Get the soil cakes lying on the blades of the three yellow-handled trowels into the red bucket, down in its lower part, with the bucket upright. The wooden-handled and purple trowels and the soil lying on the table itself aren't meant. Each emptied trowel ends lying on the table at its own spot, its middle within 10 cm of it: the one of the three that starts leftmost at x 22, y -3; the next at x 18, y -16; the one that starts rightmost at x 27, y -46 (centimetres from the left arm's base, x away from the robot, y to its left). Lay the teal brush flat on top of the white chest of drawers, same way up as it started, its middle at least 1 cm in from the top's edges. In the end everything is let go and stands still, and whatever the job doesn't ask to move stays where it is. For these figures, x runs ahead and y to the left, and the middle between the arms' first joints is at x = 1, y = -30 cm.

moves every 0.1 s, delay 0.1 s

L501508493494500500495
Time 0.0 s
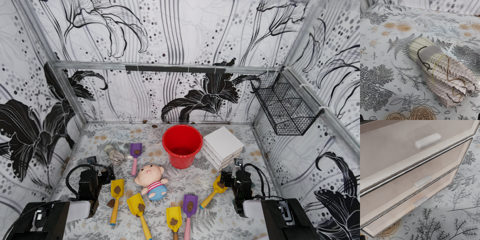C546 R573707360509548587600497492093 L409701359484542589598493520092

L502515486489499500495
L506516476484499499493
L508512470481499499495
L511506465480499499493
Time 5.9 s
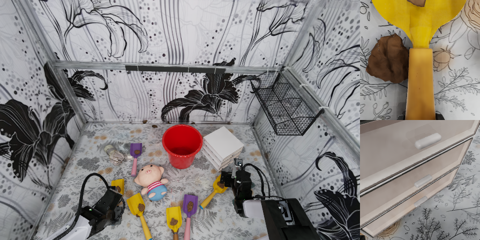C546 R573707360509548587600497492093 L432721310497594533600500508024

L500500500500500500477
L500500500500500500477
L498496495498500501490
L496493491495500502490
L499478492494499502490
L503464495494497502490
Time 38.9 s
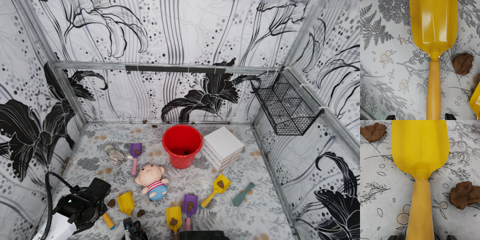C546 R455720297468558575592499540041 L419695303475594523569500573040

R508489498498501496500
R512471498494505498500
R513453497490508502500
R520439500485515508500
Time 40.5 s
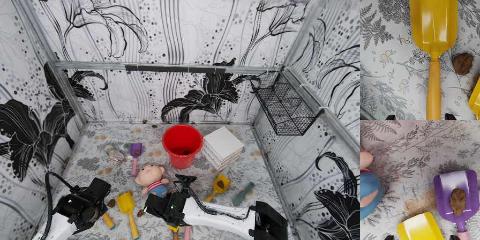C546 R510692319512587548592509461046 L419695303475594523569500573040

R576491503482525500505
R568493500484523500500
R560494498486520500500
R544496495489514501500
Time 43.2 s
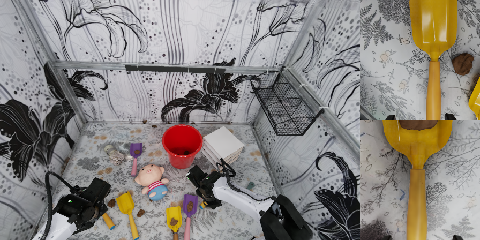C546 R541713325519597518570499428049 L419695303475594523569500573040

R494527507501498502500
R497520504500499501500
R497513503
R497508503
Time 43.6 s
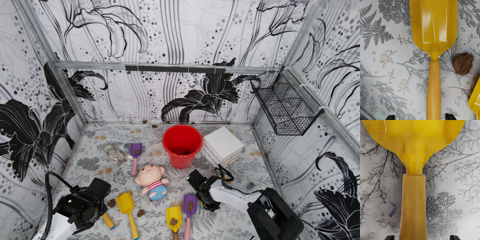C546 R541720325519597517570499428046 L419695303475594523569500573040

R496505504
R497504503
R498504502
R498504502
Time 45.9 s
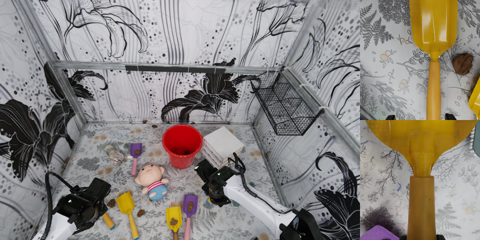C546 R542692325510598518567506426024 L419695303475594523569500573040

R459439520502501514490
R451447524501500515490
R445451526501498517490
R443454529502497519490
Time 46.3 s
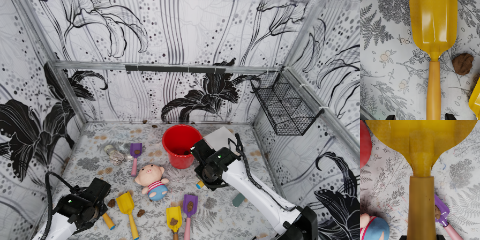C546 R527674334494597522566520428024 L419695303475594523569500573040

R442456532502496521490
R447463533502496520490
R453469532501497519490
R467479525501499514490
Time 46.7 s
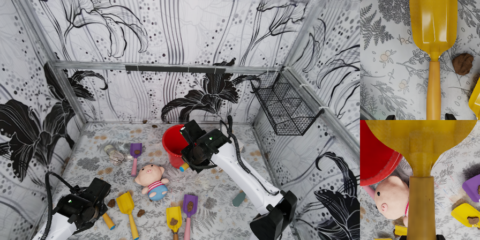C546 R509663346475594523564534431024 L419695303475594523569500573040

R478484520501500510490
R490488512501501506490
R495489507502501505490
R497490503502501504490
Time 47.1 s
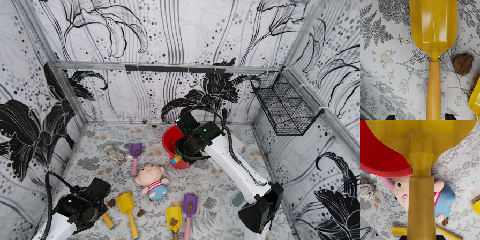C546 R505661350470593522563537431024 L419695303475594523569500573040

R497491502502501503490
R498491502502501503490
R498491503502501503490
R498491503502501503490
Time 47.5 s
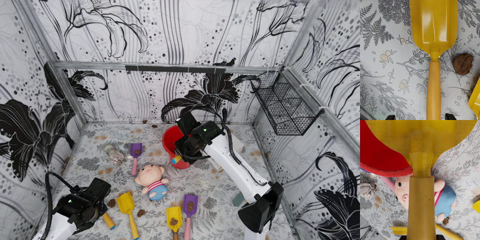C546 R504661350469592522562537431024 L419695303475594523569500573040

R498492503502501502490
R499494502
R499497501
hold
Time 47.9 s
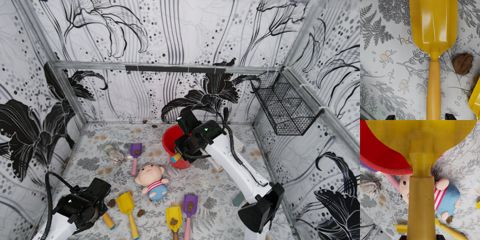C546 R504659350467592523561539431024 L419695303475594523569500573040

hold
hold
R492498504499500504490
R484496508498500508490
R471500520494501514490
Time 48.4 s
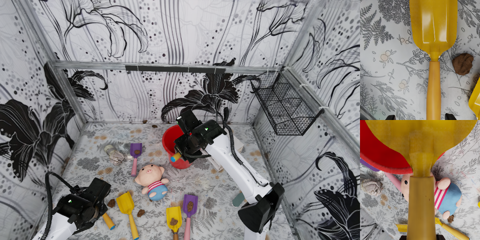C546 R502658351464590523560541431024 L419695303475594523569500573040

R462508530490503518490
R462520539483506522490
R465527541478507524490
R475524539475508528490
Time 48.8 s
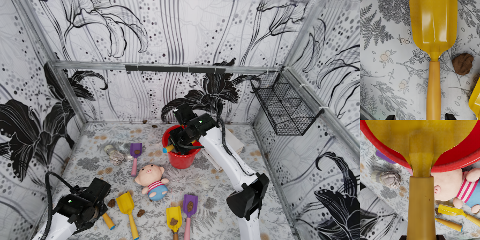C546 R492663365448584513545541420024 L419695303475594523569500573040

R481518535474507531490
R487510527474505533490
R489503524475503534490
R491502519477501532490
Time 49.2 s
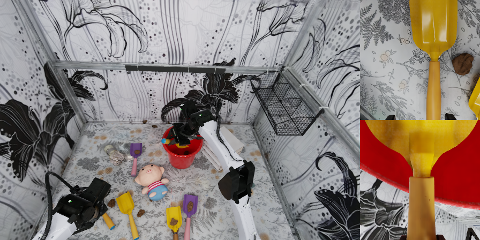C546 R491669375430571502528530409024 L419695303475594523569500573040

R494503516478500530490
R496506510483499522490
R497508507488499515490
R496506502492498509490
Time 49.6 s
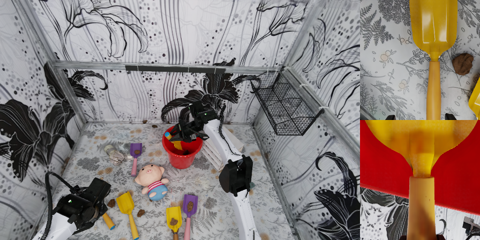C546 R492671382417555495518519404024 L419695303475594523569500573041

R495505498495498506490
R495505496495498504490
R496506496496498503490
R497505496496498503490
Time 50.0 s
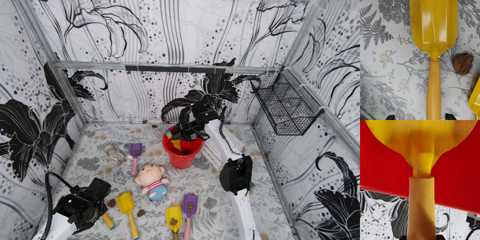C546 R492671382415553494518518403024 L419695303475594523569500573041

R497505496496498503490
R497506496496498502490
R498506497497498501490
R499505499
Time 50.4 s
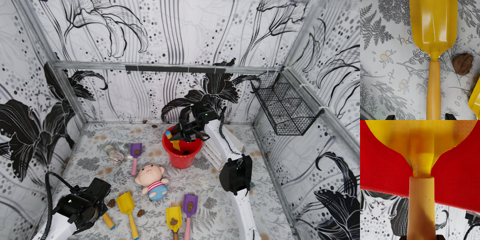C546 R491672382414550492519516403024 L419695303475594523569500573041

R499504499
hold
R500494499
R500493499
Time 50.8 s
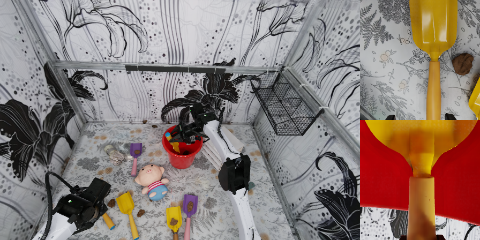C546 R491674381414551490519514403024 L419695303475594523569500573041

R500495500
R500497499
R500497500
hold
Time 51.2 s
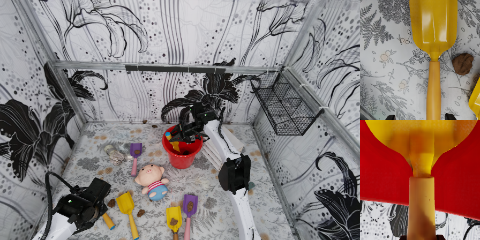C546 R491673381414551490519515403024 L419695303475594523569500573041

hold
hold
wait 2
R501498497504500496490
R503497495508500492490
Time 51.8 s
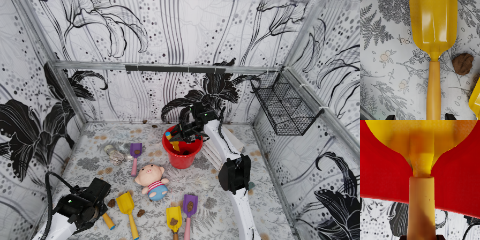C546 R491673381414551491520515403024 L419695303475594523569500573041

R505487487517498486490
R508474478524496481490
R513459470530493478490
R518452465534491476490
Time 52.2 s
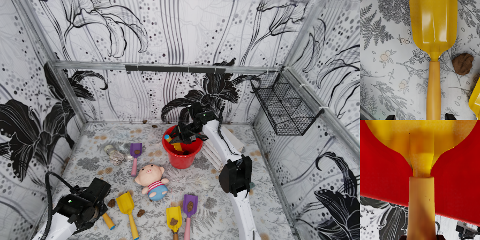C546 R491666375423564498530532410024 L419695303475594523569500573041

R527460461533490474490
R533472460531490472490
R539484460528490471490
R542489462527490471490
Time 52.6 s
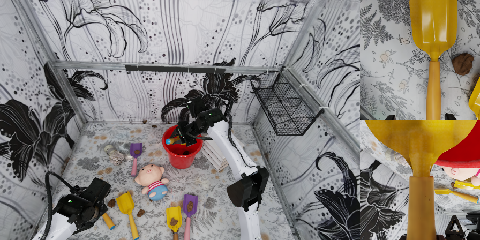C546 R499655360438578510549548427024 L419695303475594523569500573041

R544498461525489472490
R546502462524489472490
R546512463521489474490
R544519466520488476490
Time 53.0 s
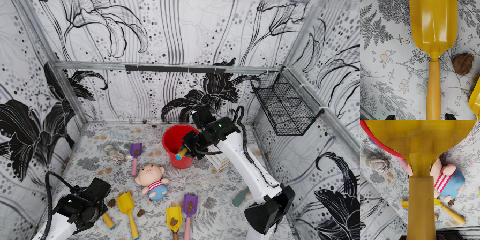C546 R510655346454587517567547442024 L419695303475594523569500573041

R541529470517488477490
R539534473516488478490
R536539477515487479490
R535542478515487480490
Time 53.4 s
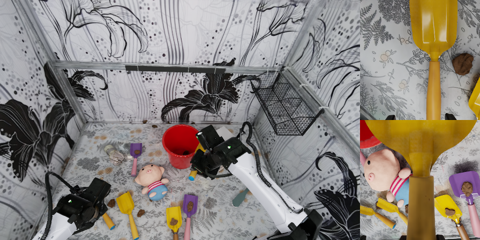C546 R522666332469593519583536458024 L419695303475594523569500573041

R533545482515486481490
R530547485515485481490
R526551491515483482490
R523555496515482482490
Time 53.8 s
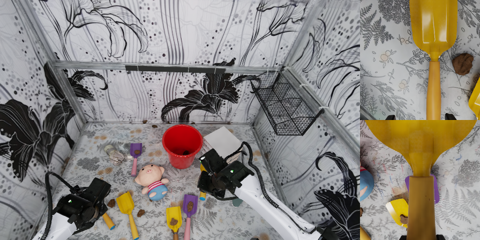C546 R531683322482596521594523476024 L419695303475594523569500573041

R519560501514482483490
R515562504513483484490
R511559506511486487490
R509555507510489490490
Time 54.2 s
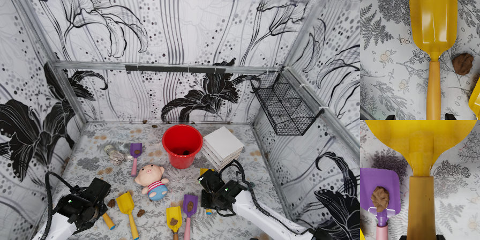C546 R537704316492597522600509496024 L419695303475594523569500573041

R508546507507494492490
R508538506506497494490
R508527505505499495490
R509521502504500495490
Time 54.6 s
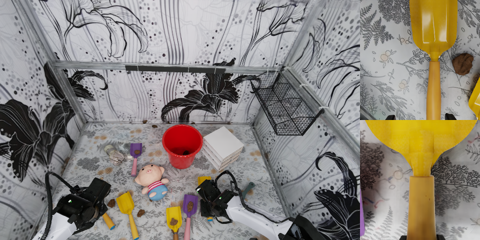C546 R539718315496598521600504502024 L419695303475594523569500573041

R509513502504501495490
R509508503504501496490
R509505503504502496490
R509504503503502496490
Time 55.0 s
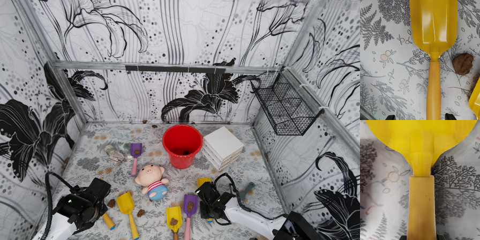C546 R538720315496597522600504503024 L419695303475594523569500573041

R510504502503502495490
R510504502503502495490
R509504501502502496490
R506503501502501497490
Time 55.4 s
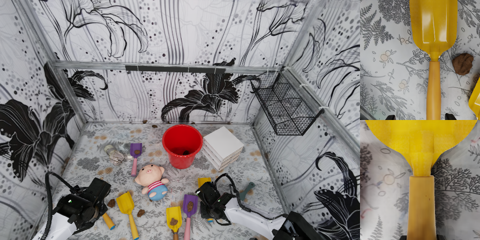C546 R540721315499597524600500503024 L419695303475594523569500573041

R503501501
hold
hold
hold
